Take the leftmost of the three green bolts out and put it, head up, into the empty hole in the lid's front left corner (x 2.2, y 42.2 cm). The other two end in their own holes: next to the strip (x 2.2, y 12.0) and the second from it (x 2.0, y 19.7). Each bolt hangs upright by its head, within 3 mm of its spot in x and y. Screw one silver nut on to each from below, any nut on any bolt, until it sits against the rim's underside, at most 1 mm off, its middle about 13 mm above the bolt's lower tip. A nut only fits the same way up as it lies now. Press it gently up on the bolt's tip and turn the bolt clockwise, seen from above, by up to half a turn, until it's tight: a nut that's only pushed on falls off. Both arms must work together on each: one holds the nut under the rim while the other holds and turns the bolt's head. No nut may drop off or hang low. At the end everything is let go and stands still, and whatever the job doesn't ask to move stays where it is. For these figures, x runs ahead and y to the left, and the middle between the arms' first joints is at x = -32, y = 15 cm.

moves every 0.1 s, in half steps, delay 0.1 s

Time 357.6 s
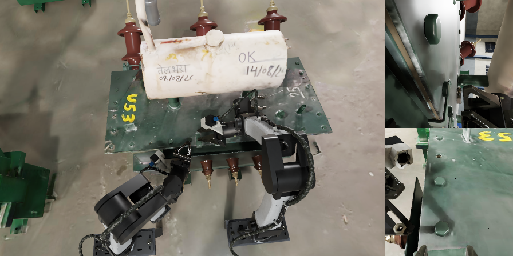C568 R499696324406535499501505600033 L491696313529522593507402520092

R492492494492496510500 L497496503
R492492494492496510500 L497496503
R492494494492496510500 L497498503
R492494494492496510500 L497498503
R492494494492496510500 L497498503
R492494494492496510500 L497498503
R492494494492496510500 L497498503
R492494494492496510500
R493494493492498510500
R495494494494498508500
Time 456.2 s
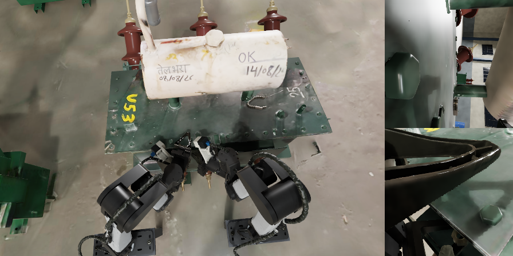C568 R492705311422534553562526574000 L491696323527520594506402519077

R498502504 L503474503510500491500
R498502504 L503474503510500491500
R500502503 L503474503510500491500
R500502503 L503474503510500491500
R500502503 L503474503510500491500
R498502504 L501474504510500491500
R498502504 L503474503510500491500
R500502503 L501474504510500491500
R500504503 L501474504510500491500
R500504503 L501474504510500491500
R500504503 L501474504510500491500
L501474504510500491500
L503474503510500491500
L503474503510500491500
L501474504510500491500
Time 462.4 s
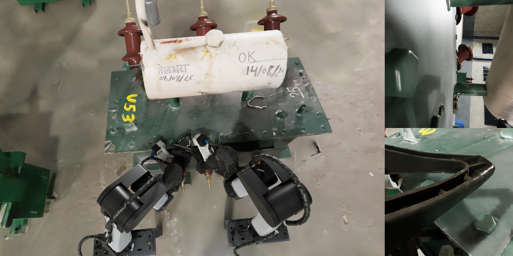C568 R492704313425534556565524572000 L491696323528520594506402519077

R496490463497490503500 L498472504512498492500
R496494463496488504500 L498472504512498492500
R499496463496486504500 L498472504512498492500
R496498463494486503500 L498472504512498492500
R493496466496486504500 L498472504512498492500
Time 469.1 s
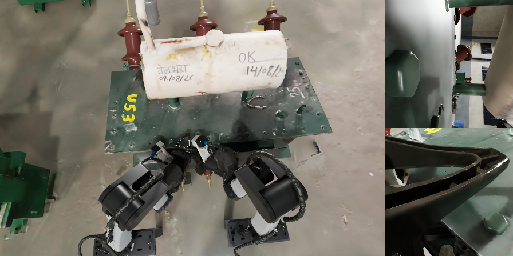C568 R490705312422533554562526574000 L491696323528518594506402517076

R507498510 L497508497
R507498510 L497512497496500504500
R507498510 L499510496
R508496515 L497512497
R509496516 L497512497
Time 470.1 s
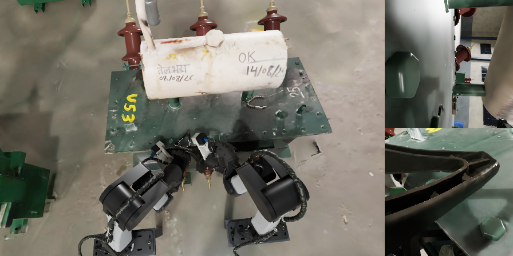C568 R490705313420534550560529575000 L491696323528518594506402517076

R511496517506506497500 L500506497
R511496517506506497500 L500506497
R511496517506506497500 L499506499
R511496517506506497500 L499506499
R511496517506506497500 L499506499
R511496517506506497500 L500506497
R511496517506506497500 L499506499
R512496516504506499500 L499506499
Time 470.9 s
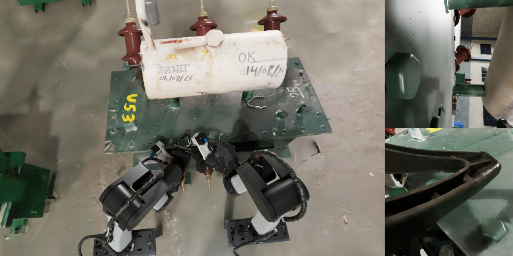C568 R490705313420534550559528575000 L491696323527518594506402517076

R511496515504508499500 L499506499
R511496515504508499500 L500506497
R509496516504508499500 L500506497
R509496516504508499500 L499506499
R509496516504508499500 L499506499
R509496516504508499500 L499506499
R509496516504508499500 L499506499
R509496516503508500500 L499506499
R509496513503508500500 L499506499
R508496515503508500500 L499512496
R509496513503508500500 L498516491493502504500
R509496513503508500500 L496520490491500505500
R509496513503508500500 L495526488490500507500
R508496512503508500500 L494526487490500507500
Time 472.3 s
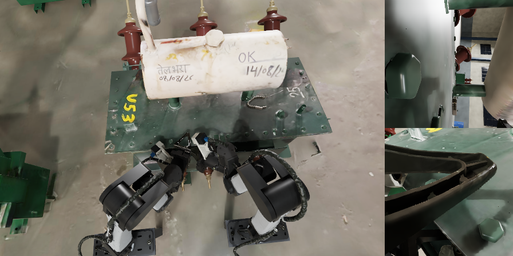C568 R490705314421534550560528575000 L491696323527518594506402517076

R504496507 L496526487490500507500
R504496507 L498526489490500507500
R504496507 L499526487490500507500
R504496507 L501526489490500507500
R504496507 L499526490490500507500
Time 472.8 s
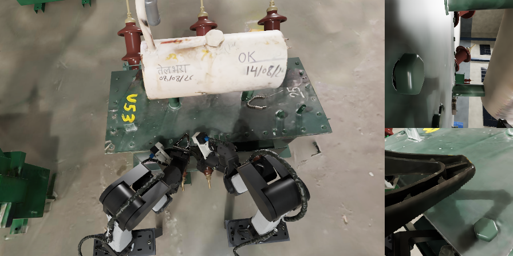C568 R491705314421534551560527575000 L490696322527518595505402517076

R504496507 L499526490490502507500
R504496507 L500526492490502507500
R504496507 L500526492490502507500
R504496507 L500526492488502508500
R504496507 L500526492490502507500
R504496507 L500526492488502508500
R504496507 L500526492488502508500
R504496507 L500526492488502508500
R504496507 L500526492488502508500
R504496507 L500526492488502508500
R504496507 L502526493488502508500
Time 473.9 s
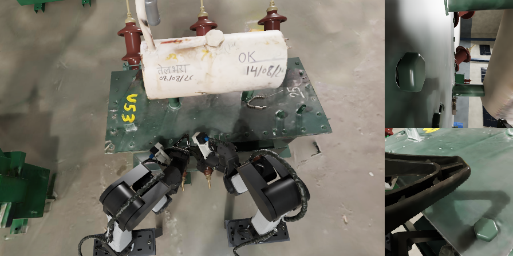C568 R491705314421534551560527575000 L490696321527518595505402517076

R504496507 L502526493490502507500
R504496507 L503526494490502507500
R504496507 L503526494490502507500
R504496507 L503526494490502507500
R503492492 L499512499497500503500
R504490475 L496500504501498499500
R504492475 L496498504
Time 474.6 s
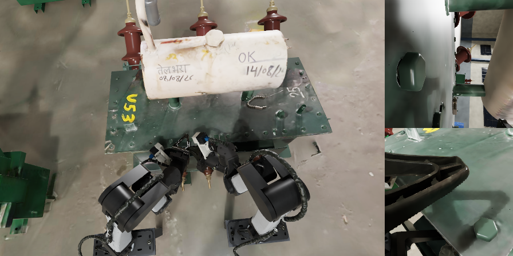C568 R491705314422534552561527574000 L490696321527518595506402517076

R503486465 L496498504
R499484457500494503500 L496500504
R499482452498490504500 L497500503
R495492447494486505500 L497498503
R495508447494480500500 L497498503
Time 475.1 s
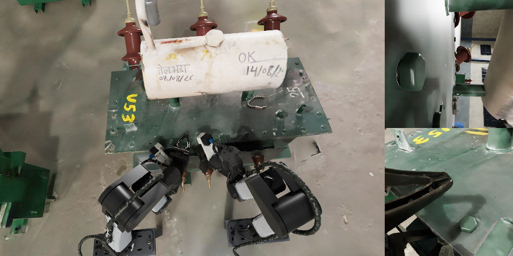C568 R495700314427531560567522571000 L490696321527518595506402517076

R498516448497476494500 L496498504
R500512449502472493500 L496500504
R500508446506470492500 L496498504
R496510445506468492500 L497498503
R490512444500470494500 L497500503
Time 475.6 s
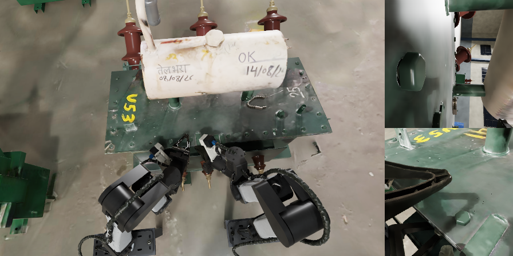C568 R498699313427532560567515573000 L490696321527518595506402517076

R484514447496472498500 L497498503
R481516450493476501500 L496498504
R482516451491478502500 L496498504
R481516452490480504500 L496500504
R481516452490480504500 L497498503
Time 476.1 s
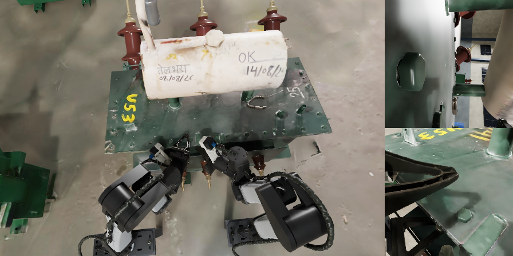C568 R499699313426532559564510576000 L490696321527518595506402517076

R482514454490480504500 L497498503
R482514454490480504500 L497498503
R482514454490480504500 L496500504
R482514454490480504500 L496500504
R482514454490480504500 L497498503
R484512458490482504500
R486506470494486503500
R488502481497490503500 L497498503
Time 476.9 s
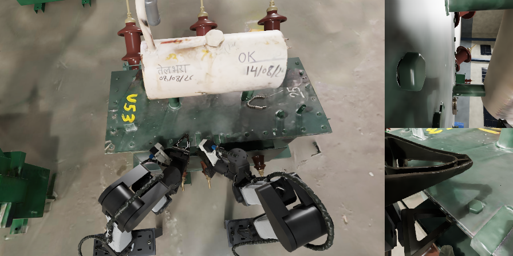C568 R498701309423533554561513578000 L490696321527518595506402517076

R489500485497492503500 L497498503
R491500487497492503500
R491500487499492501500
R492500488499494501500
R491500490499494501500
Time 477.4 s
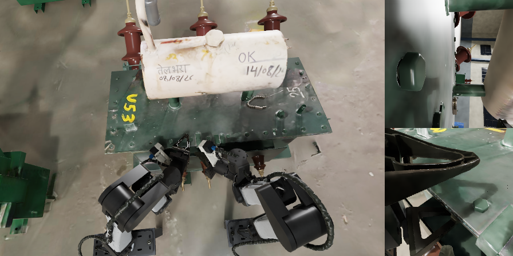C568 R498701308422533553560514579000 L490696321527518595506402517076

R492500491499494501500
R492500491
R491500490499494501500
R491498490499494501500
R492498491
R492498491
R492496491
R492496491500494503500
R492496491500494503500
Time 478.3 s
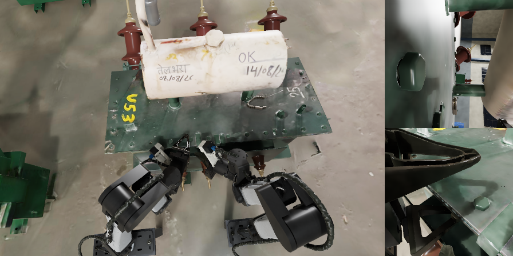C568 R498701308422534553559514579000 L490696321527518595506402517076

R499480496503480503534
R504464499503466503534
R508452515506454503522
R503452519506446503500
R498476513500440500500
R497496508494438500500
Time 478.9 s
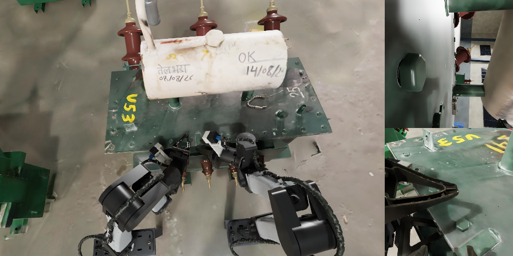C568 R501692315414530542546508588033 L489696321527518595506402517076

R492512491490450501500
R492516488489454502500
R492516485490458504500
R493510501491460505500
R496506496493472507500
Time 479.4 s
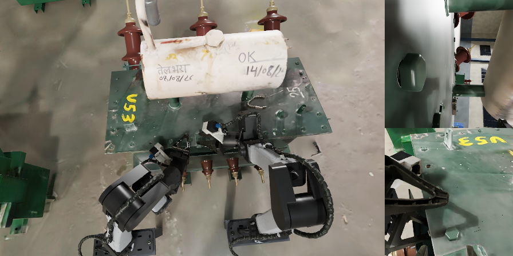C568 R500693321407533519522506597033 L489696321526518595506402517076

R494508484491474505500
R492510483490476507500
R492508494491478508500
R492508497491478508500
R493506495491480508500
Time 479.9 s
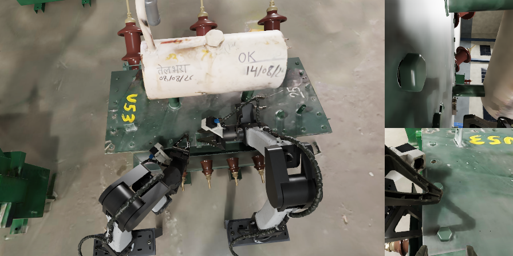C568 R499695323406533506509505600033 L489696321526518595506402517076

R492504497491480508500
R493502490490486507500
R495500486488490508500
R495498483487494509500
R496496487487496509500
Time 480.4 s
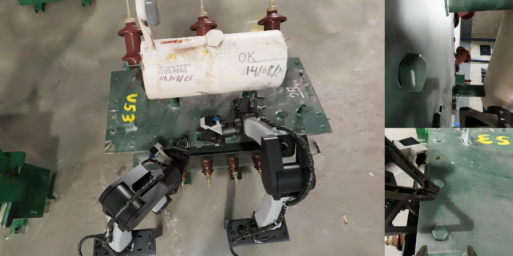C568 R499696325406534499500503600033 L489696321526518595505402517076

R495496491488496508500
R496494493488498508500
R495496494488498508500
R495496494488498508500
R495496494488498508500
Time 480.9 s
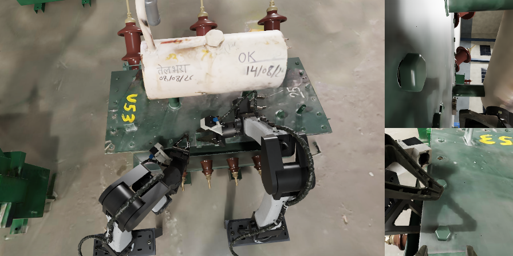C568 R499696324406534498499503600033 L489696321526518595505402517076

R495496494487498509500
R495496494487498509500
R495496494488498508500
R495496494488498508500
R495496494488498508500
R495496494488498508500
R495496494488498508500
R495496494488498508500
R496496493490498507500
R497496494491500505500
R499496496496500504500
hold
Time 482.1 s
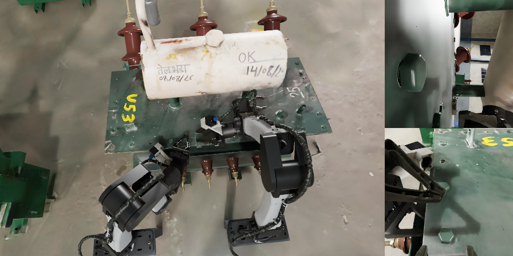C568 R498696323405531496499507600033 L489696321526518595505402517076

hold
hold
hold
R493500498
R487502498499498499500
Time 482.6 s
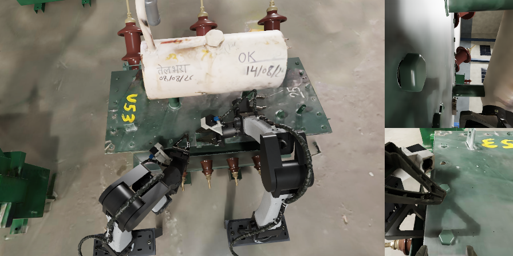C568 R498695323405530496498507600033 L489696321526518595505402517076

R483502499
R480504499
R475504499500496497500
R475506499
R480506499502496496500
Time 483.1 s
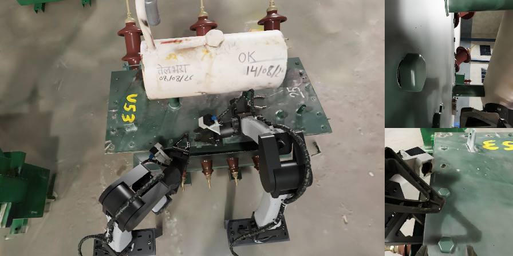C568 R496695323405530495497508600033 L489696321526518595505402517076

R484512501503498492500
R487518501503498489500
R486522502503500486500
R490520504503500486500
R493524504504500483500
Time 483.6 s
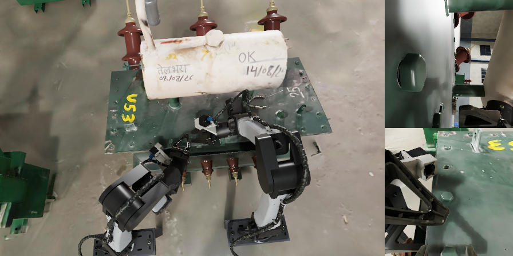C568 R493696322405532493496508600033 L489696321526518595505402517076

R496526504502502482500
R496530504504502480500
R494530503504502480500
R497532503505500479500
R499532501504500478500
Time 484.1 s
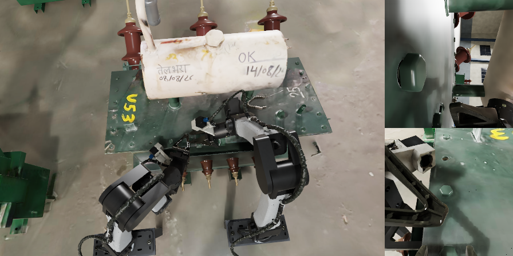C568 R492699322408538494496508600033 L489696321526518595505402517076

R499534501504502478500
R499534501504502475500
R499532501504500478500
R501526501505500482500
R504526502504502483500
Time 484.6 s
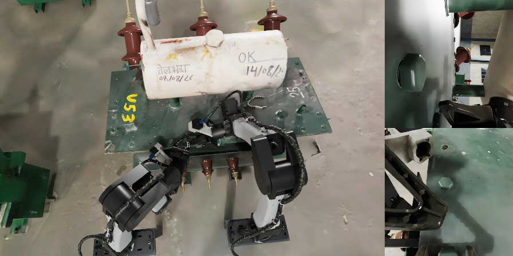C568 R492701322411544494496507600033 L489696321526518595505402517076

R500500500500500500500
hold
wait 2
R496502498500500500467
R494502500500500500467
R496502501501500499483
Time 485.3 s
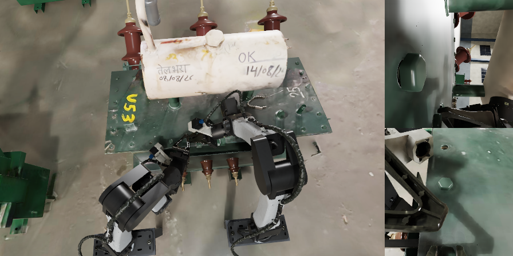C568 R492701322411545494496507600017 L489696321526518595505402517076

R496502501501500499483
R496502501501500499483
R496502501
R496502501
R496502501
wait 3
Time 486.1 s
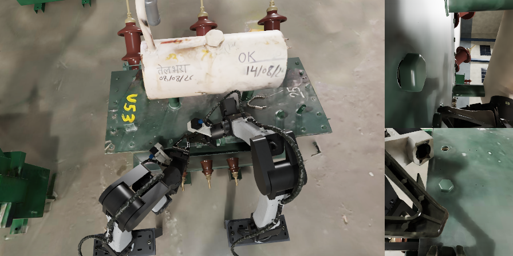C568 R491701322411545493496507600017 L489696321526518595505402517076

R504492502498500507490 L498490504503500497500
R506480503498500515490 L498482507506498495500
R506474503498500518490 L498482507506498495500
R504470502498500521490 L498482507506498495500
R504468502498500521490 L498482504506498495500
R504472502498500518490 L498482504506498495500
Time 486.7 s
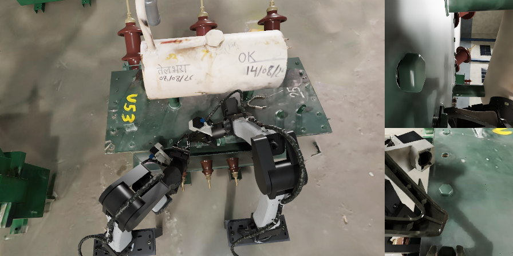C568 R491699322409540493496508600017 L490696321526518595506402517076

R503478500499498514490 L498482504506498495500
R501484499499498511490 L498482504506498495500
R501486499500498508490 L498482504506498495500
R500486500500498508490 L498482504506498495500
R500486500500500508490 L498482504506498495500
R500486500500500508490 L498482504506500495500
R500486500501498510490 L498482504506500495500
R501486499500498508490 L498482504507500496500
R501486499500498508490 L497482503507500496500
R500486500500498508490 L499482501507500496500
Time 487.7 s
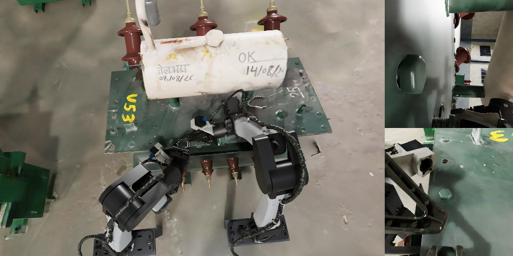C568 R491698323407537493496509600017 L489696322526518595505402517076

R500486500500498508490 L499482501507500496500
R500486500500498508490 L500482503507500496500
R500486500500498508490 L499482501507500496500
R500486500500498508490 L500482503507500496500
R500486500500498508490 L499482501507500496500
R500488500501500507490 L500482503507500496500
R499490501 L500482503507500496500
R499492501 L499482501507500496500
R500494500 L499482501507500496500
